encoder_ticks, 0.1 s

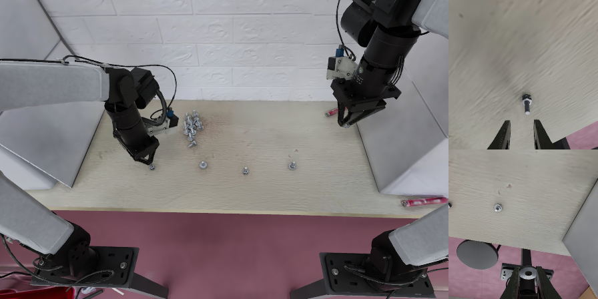R joints 13 92 90 -89 0 0, 263 -248 192, -1 -1 -100, 23 -97 1, 19. L joints -19 94 59 -57 0 25, 253 223 50, -2 0 -100, -70 -71 1, 26. Camera -83 -5 556, 59 3 -81, 3 -100 -2
2198,3092,3069,1035,2050,2047,19,1834,3115,2723,1402,2049,2338,26

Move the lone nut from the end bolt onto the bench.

2196,3091,3071,1032,2048,2044,14,1829,3121,2713,1417,2048,2334,25
